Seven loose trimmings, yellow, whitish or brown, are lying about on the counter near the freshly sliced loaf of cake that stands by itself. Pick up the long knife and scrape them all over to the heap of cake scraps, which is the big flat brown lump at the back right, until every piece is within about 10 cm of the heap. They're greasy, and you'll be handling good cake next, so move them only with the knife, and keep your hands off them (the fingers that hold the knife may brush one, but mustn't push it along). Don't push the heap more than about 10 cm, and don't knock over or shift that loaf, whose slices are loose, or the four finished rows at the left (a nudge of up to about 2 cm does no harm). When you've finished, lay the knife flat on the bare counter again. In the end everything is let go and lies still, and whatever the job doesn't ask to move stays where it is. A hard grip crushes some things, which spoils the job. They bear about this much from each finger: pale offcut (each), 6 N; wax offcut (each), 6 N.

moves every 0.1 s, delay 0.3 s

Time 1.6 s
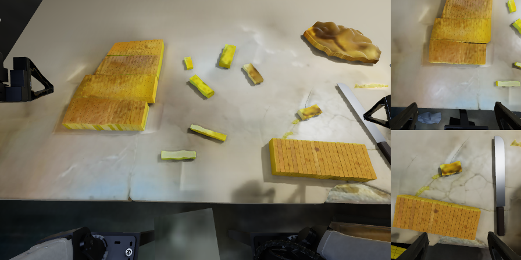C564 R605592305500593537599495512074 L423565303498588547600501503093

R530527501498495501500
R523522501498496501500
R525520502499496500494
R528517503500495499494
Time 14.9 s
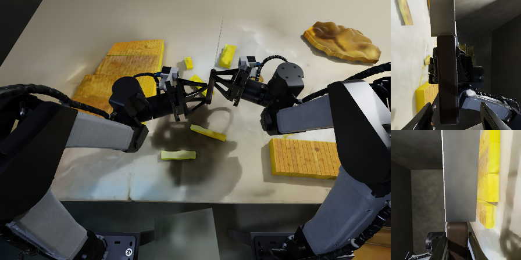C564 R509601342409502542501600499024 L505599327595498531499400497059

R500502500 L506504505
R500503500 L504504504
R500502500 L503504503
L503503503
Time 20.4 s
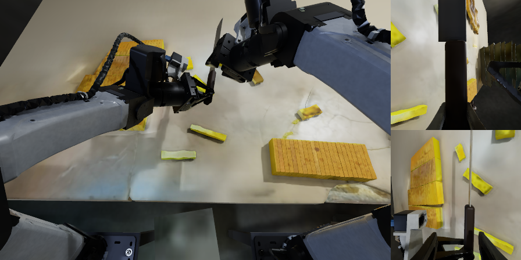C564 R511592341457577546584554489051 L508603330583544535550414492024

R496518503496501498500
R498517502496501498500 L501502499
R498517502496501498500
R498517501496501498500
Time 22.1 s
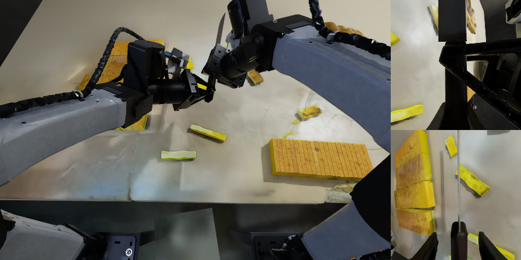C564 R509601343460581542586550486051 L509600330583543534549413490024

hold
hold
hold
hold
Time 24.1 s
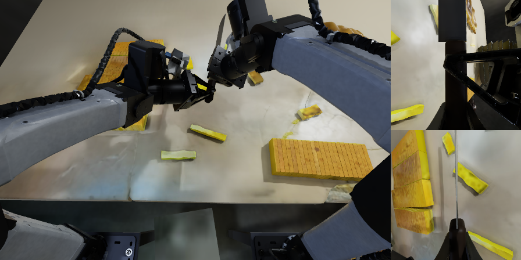C564 R509602342461583541586548484016 L509600330584543534549413490024

R498496503 L498503499
R498497503 L498503499
R499497503 L491504494497501503500
R499497503 L483504490495504504500
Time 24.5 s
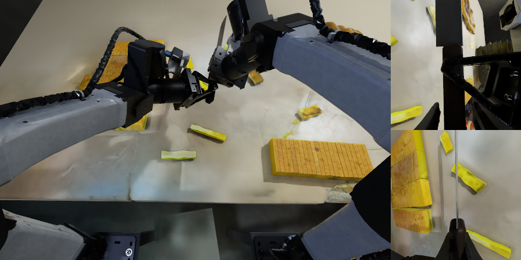C564 R510602342462583540587547483016 L509599330584542535548413489041

R498497502 L470502487495504505500
R498497502 L459497485496503506500
R498497502 L455494485497502506500
R499501502502498498490 L454498479497502506500
R498504502501496496490 L456504475495502506500
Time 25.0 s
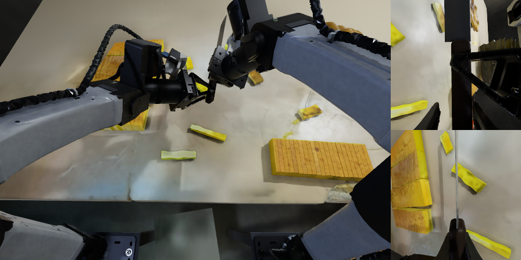C564 R510602342462583540587547484016 L505600329583546532551414490041

R498507501500495493490 L456508471494502507500
R499507501499496494490 L469512473494503505500
R495514500498494490490 L469515471493503505500
R492520501497491487490 L466516469493503505500
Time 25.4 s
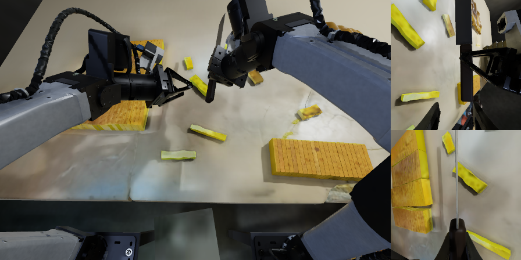C564 R509601342462583541587547486016 L491595327580549536556418489041

R490522502497490486490 L462514469493502505500
R487524503498489485490 L459511468494501505500
R487525503499488483490 L461510466494502505500
R489522504499489484490 L466512467493503504500
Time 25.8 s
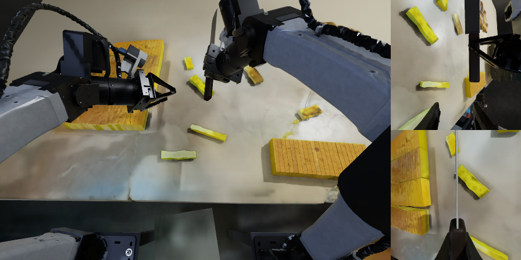C564 R505603345464585539591540495016 L478596323576555536561421491041

R488522505500489484490 L466512467492503504500
R488523506501488483490 L465511466492503504500
R490522505501490485490 L470507470494503503500
R487525506502490487490 L470502470496503503500
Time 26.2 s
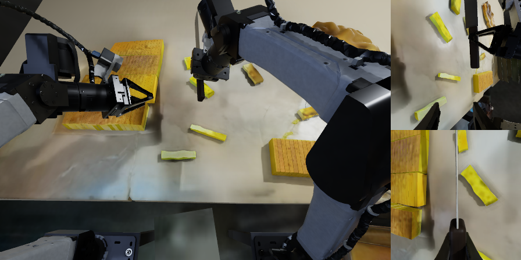C564 R500607348469588537595530506016 L467596319572559538566425492041

R484527507502491488490 L469499471497503503500
R487524508502493490490 L474499474496503502500
R492533502498495492490 L474500473496503502500
R498541495494497492490 L473501472495503502500
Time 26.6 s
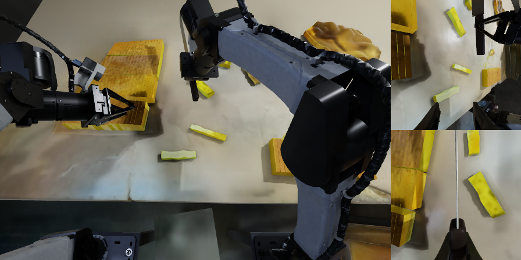C564 R494612351474589537596520519016 L455598313567564537571429494041

R502540494493499493490 L474503473495502501500
R504542492490499493490 L472503473494501502500
R505540490488500493490 L470506472494502502500
R505532490488500493490 L474506474493502501500
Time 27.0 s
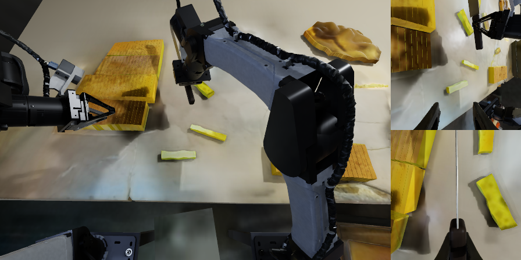C564 R490621352478591534596514525016 L442596309563568539575434494041

R506524493491499494490 L472507475493501501500
R507519495493499494490 L471506476493500501500
R507515496494499495490 L475504478493499500500
R514514491495497494490 L480504482494498498500
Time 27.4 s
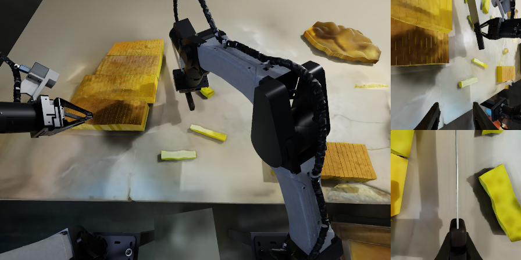C564 R490630352482594528596512525016 L431596305558571540579439494041

R522514485495495492490 L487504484494498496500
R535514476495493490490 L493504486494498495500
R545508472496493489490 L500503488494499495500
R538496478498495492490 L506503489494500494500
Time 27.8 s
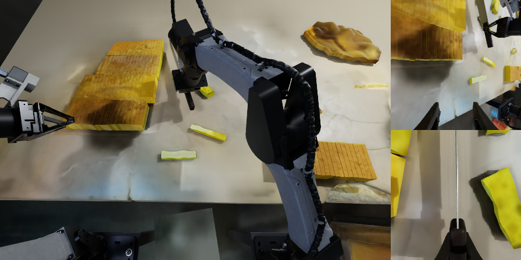C564 R490631353482595526596510528016 L422596303553574542582442497041

R542496478497497492490 L507503489494500494500
R544500480497497492490 L507503489494500494500
R543500479497497493490 L507503489494500494500
R549500483496499492490 L506503491494499494500
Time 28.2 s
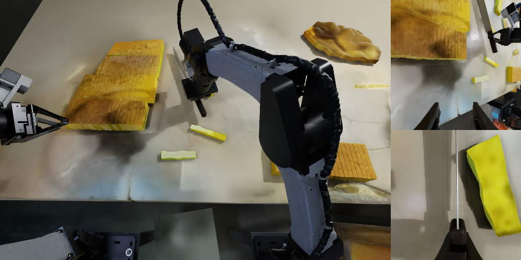C564 R500634348487596524594505534016 L420596302552574542582443498041

R551501488496500492490 L505502493496499495500
R546502490496501493490 L504501495497500497500
R548502494496503493490 L503500497
R546502496495504493490 L502500499
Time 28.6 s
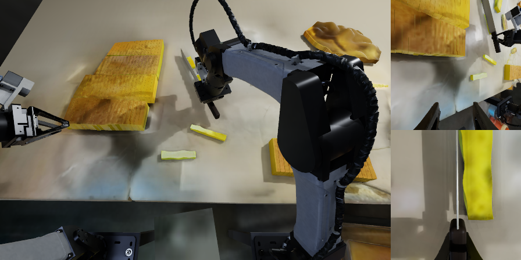C564 R510634346489597523593502537016 L420597301554574540581441500041

R541502495495503493490
R537502495495503493490
R531502495495503494490
R527502495495503494490
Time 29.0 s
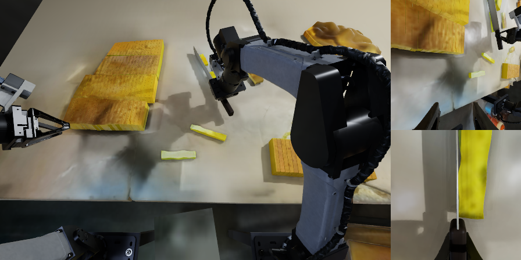C564 R521634349492597524594499535016 L421597299556574538579439502041

R524503495495503495490
R521504495495503495490
R517506494495503496490
R516508494495503496490
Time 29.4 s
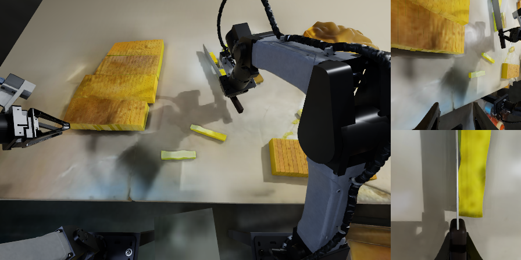C564 R530633352495597525595496532016 L421597299556574538579439502041

R515510494495503496490
R516510494495503496490
R516510494495503497490
R514511493494503497490
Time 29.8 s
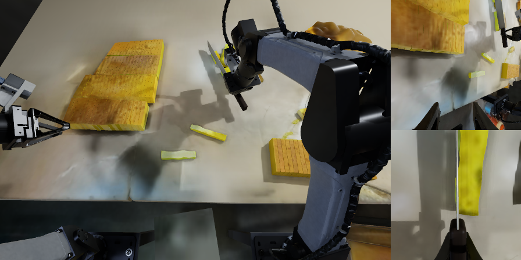C564 R532632353496597526595496531016 L421597299556574538579439502041

R511511492494502497490
R508511491494502497490
R507511489494502497490
R507511489494502497490
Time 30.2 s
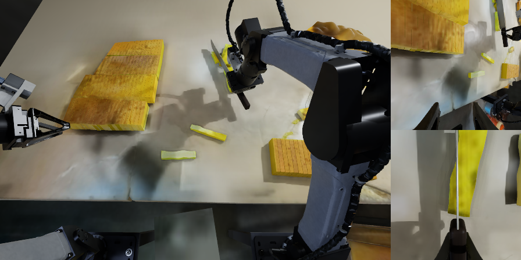C564 R535631354497596527595495530016 L421597299556574538579439502041

R507511489494502497490
R507511490494502497490
R507510490495502497490
R506508491495502498490
R506507491496501498490
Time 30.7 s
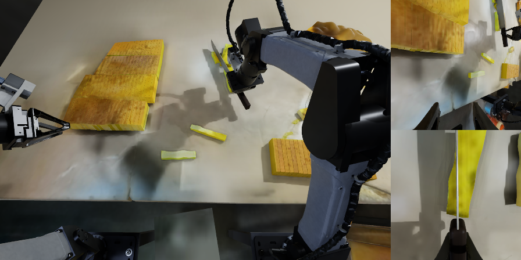C564 R535632354497597526595495530016 L421597299556574538579439502041

R505507492496501498490
R505506492496501498490
R505506493496501498490
R504506493496501499490
R504506493496501499490
R504506493496501499490
R504506493497501499490
R504505493497501499490
R504506493497501499490
R504505493497501499490
R504505494497501499490
R504505494497501499490
R503505494497501499490
R503505494497501499490
R503505494497501499490
R502504494497501499490
R502504495
R502504495
R502504495
R502503496
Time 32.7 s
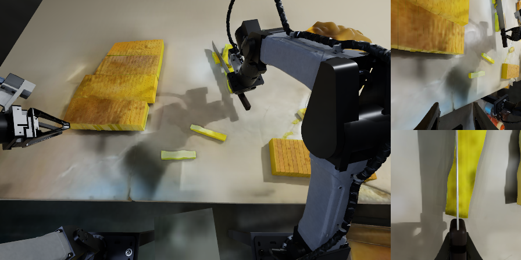C564 R535633354498597525595494529016 L421597300556574538579439501041

R501503496
R501503496
R501502497
R501502497
R501502497
R501501497
R501501497
R500500497
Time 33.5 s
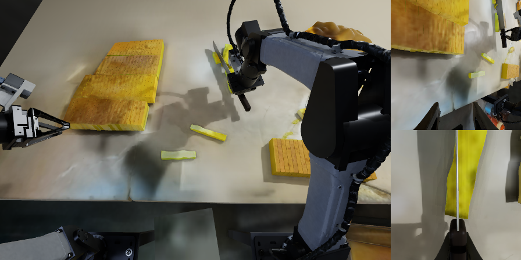C564 R536633353499597524596494529016 L421597300556574538579439501041

R500500498
hold
hold
hold
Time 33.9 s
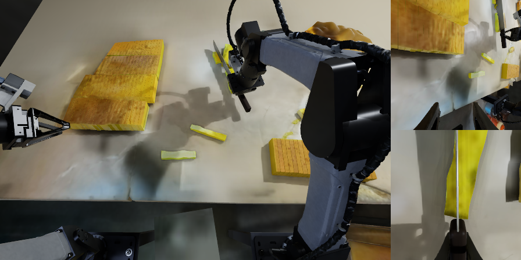C564 R536634353499597523596494529016 L421597300556574538579439501041

hold
R499499500
R498498500
R498498501
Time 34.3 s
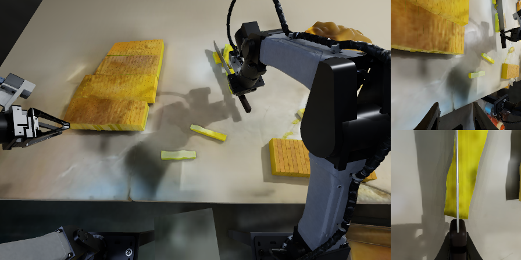C564 R536634353500597523596493528016 L421597300556574538579439501041

R498498501
R497498501
R497498502
R496494503503499503490
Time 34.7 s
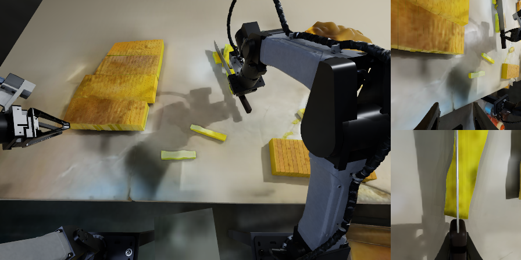C564 R537634352500598522596493528016 L421597300556574538579439501041

R495489504505500505490
R489480500507502506490
R484471496510504508490
R471472489508503508490
R460475488507501508490
R455477494508499508490
R456483497506496507490
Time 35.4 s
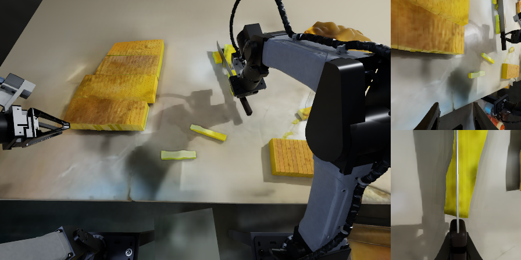C564 R537633349500598521597495524016 L421597300556574538579439501042

R460487500504495508490
R465490506504495508490
R468492508504494508490
R469495511504494507490
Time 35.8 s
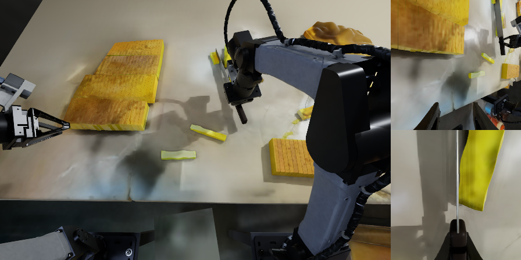C564 R532634341503599517598494521016 L421597300556574538579439501042

R470497513503493507490
R471497514503493507490
R471497515503493508490
R472495514504493508490
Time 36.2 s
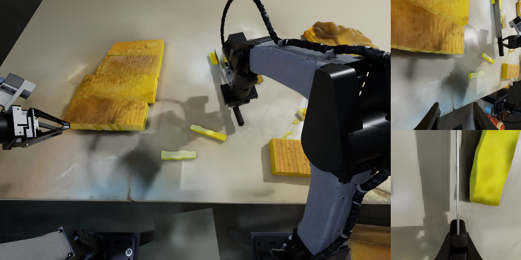C564 R531635341504599513598493520016 L421597300556574538579439501042

R472493515505493509490
R472494516506493509490
R471494516507493509490
R472494516507493509490
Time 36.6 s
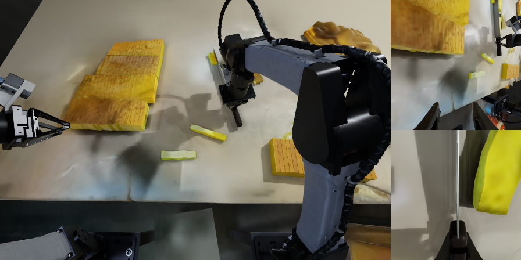C564 R530637341505599510598493520016 L421597300556574538579439501042

R472494516508493509490
R472494516508493509490
R472494516508493509490
R472494516508493509490
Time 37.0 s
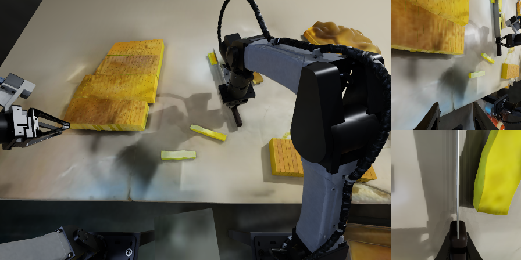C564 R530637341505599509598493520016 L421597300556574538579439501042

R472494516508494509490
R475494516508495509490
R481494517508497508490
R486494518508499507490
R489494519508500506490
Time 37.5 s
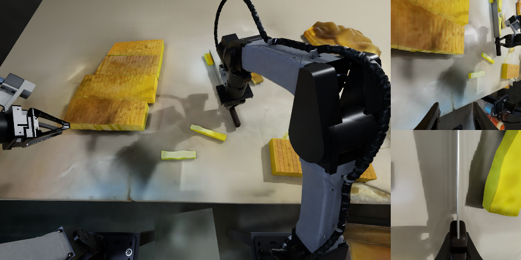C564 R527637341503600509597495524016 L421597300556574538579439501042

R491494519509500505490
R492494518508500504490
R494494517508500503490
R495494517508500502490
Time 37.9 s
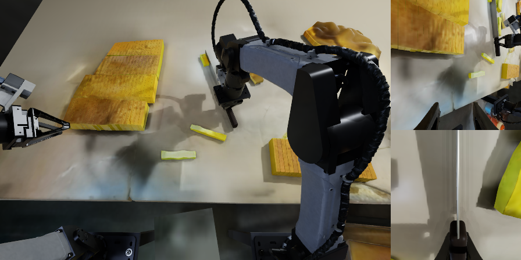C564 R525637340500600508597498526016 L421597300556574538579439501042

R497494515507501501490
R499494513506501501490
R501494509505501500490
R502493507503501500490
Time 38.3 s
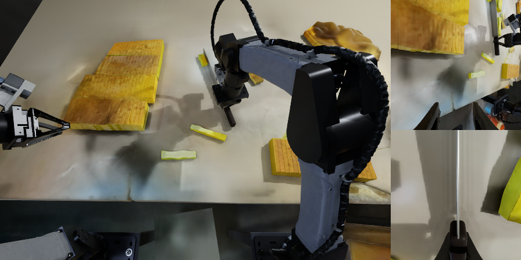C564 R523637342497599510596500526016 L421597300556574538579439501042

R503493505
R503493503
R503493503
R502494503
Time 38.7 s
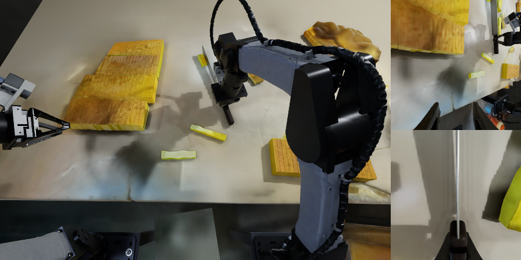C564 R523638344496599513596501526016 L421597300556574538579439501042

R502494503
R501494503
R501494502
R500495501
R500496500
R500496500
R501497501
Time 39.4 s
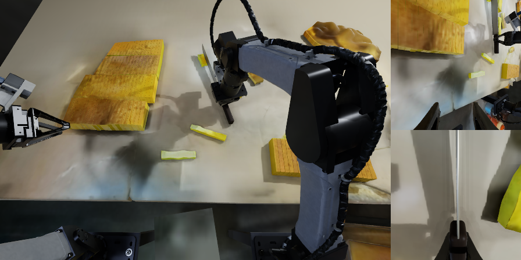C564 R522637344496599513596501526016 L421597300556574538579439501042

R501497501
R500497501
R499497500
R499497500
R500497501
R500497501
R500497501
R500497500
R500498501
R503495501502501499490
R505492501503501498490
R508486499504502494490
R511483497504502491490
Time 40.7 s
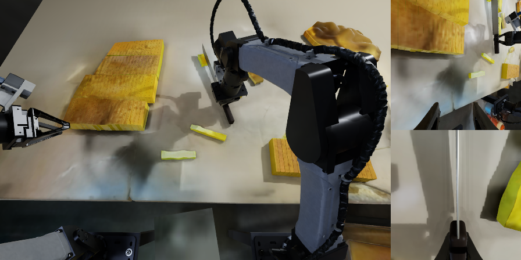C564 R523637344496599513596500526016 L421597300556574538579439501042

R506486497505500485490
R500491497505497480490
R489497497505494477490
R484499499506493475490
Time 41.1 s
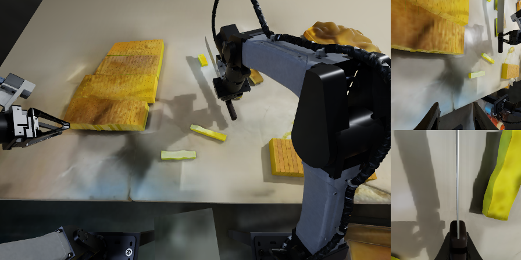C564 R525631345501598519597494525016 L421597300556574538579439501042

R487505500505494478490
R493514500503496480490
R499521499501498482490
R501523498500498484490
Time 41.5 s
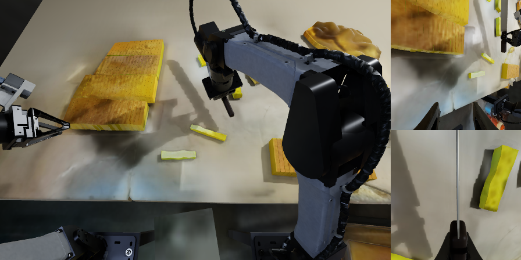C564 R519625345517594529592474531016 L421597300556574538579439501042

R503520500499500488490
R502518500499500491490
R499519499499499492490
R497521497498499493490
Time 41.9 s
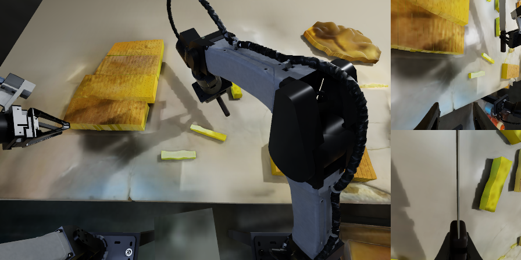C564 R516625344527590534586462534016 L421597300556574538579439501042

R495522497498498493490
R497522498497499494490
R500521499497500494490
R503520500498501495490
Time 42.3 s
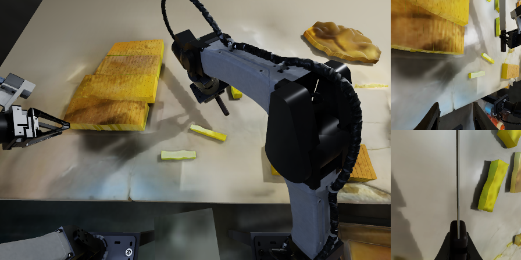C564 R515624344529589536584458534016 L421597300556574538579439501042

R504519499498501495490
R504520499498501495490
R504520499497501495490
R503518499497500496490
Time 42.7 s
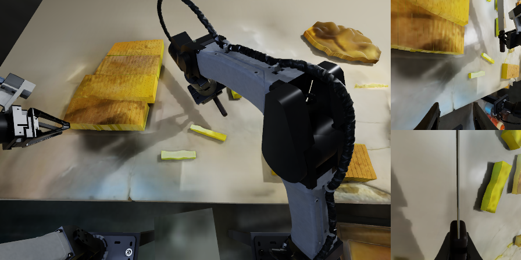C564 R513625344530588536583458535016 L421597300556574538579439501042

R502513499498500497490
R500503500
hold
hold
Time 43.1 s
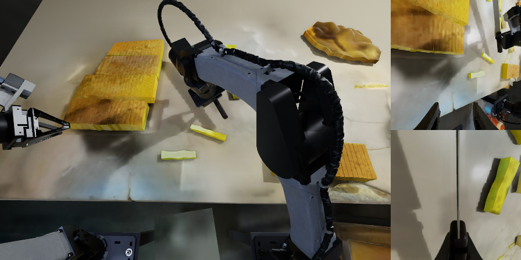C564 R514630344534588533582455536016 L421597300556574538579439501042

hold
hold
hold
R502502496496500498490
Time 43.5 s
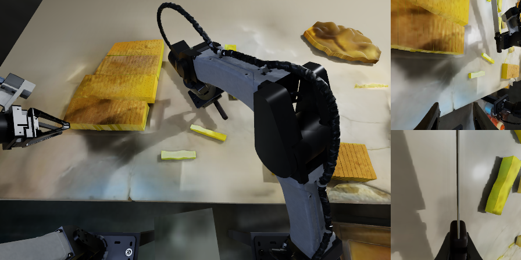C564 R514630344534588534581455536016 L421597300556574538579439501042

R504506492492500497490
R504511493490500495490
R503518494487500494490
R504519495488500495490
R504516495489501496490
R510510493491503497490
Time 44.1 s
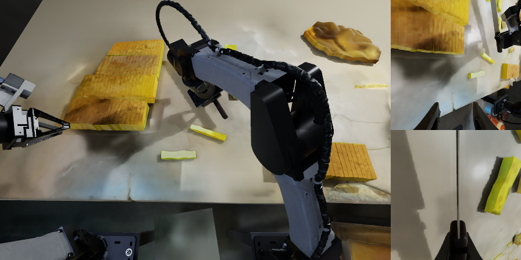C564 R514630344536588531580454538016 L421597300556574538579439501042

R513506494492505498490
R522505493492507499490
R530506494492510499490
R538506496493511499490
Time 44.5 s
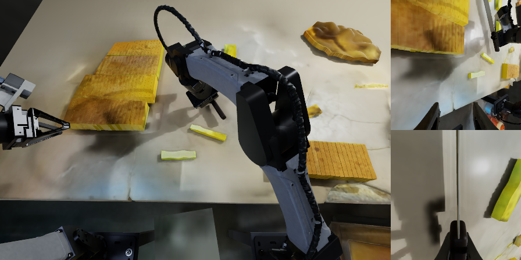C564 R513634345540588525579453540016 L421597300556574538579439501042

R541506498494512500490
R542506498494510500490
R543506497494509500490
R545506497493507500490
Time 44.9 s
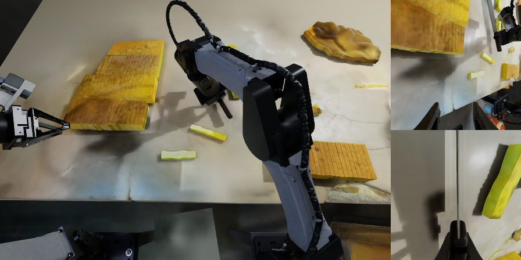C564 R523634347542588519582453532016 L421597300556574538579439501042

R547504497493505499490
R535502494492503499490
R536501495492501499490
R537500497492499499490
